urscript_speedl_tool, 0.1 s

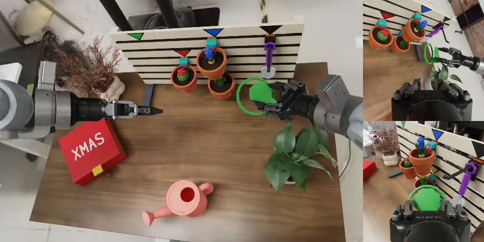R 43 643 337, -58 55 59, 72 1 70, 58. L -200 526 264, 74 64 19, 66 -66 -36, 31. Camera 857, -23 89 39, 97 26 0

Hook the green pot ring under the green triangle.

speedl(in_tool([0.080, -0.104, 0.004, 0.21, 0.36, -0.18]), a=5) # right
rq_move(211) # right
speedl(in_tool([0.000, 0.000, 0.000, 0.00, 0.00, 0.00]), a=5) # left
rq_move(181) # left
